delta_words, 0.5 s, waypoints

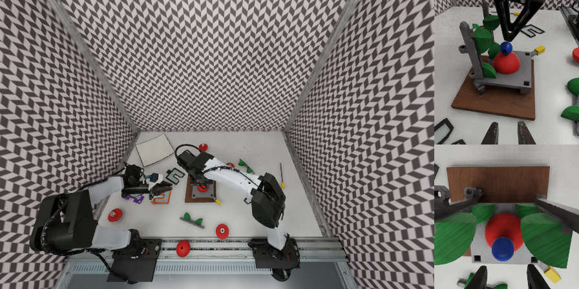R -77 668 308, -4 98 21, 100 4 1, 36. L -241 679 286, 92 35 16, 17 0 -98, 17. Camera 799, -1 77 63, 100 1 0

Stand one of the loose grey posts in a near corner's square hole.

R left 3 up 14 near 3 tipaway 1 tipleft 1 open 1 L right 0 tipaway 0 open 1
